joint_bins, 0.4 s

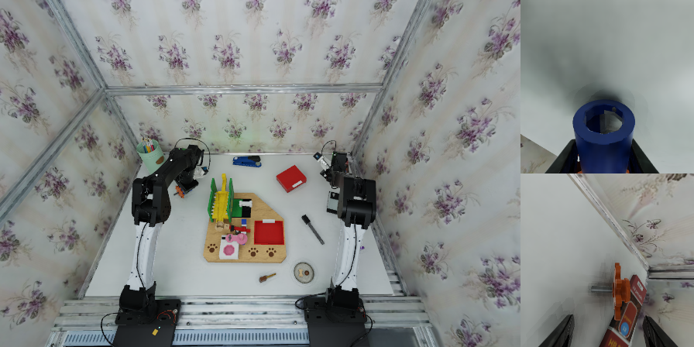R joints -10 137 93 7 4 -55, 612 -423 47, 78 -21 -59, 35 -64 69, 62. L joints -9 145 126 -71 -21 35, 493 291 38, 7 36 -93, -68 -67 -31, 44. Camera -127 -60 887, 64 -1 -77, -1 -100 0

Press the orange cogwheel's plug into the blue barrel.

128 136 138 126 128 128 175 128 128 128 128 128 128 0
